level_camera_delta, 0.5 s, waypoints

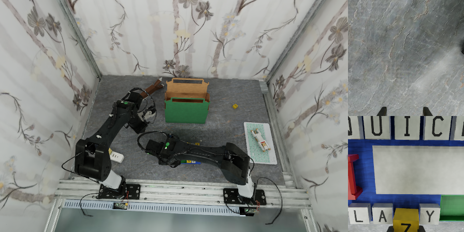R -19 912 271, 0 99 16, 100 0 -1, 21. L -172 858 422, 14 99 10, 67 -2 -74, 34. Camera 974, 0 86 50, 100 0 0

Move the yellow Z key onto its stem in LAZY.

R500502502500500501479 L500500500500500500501
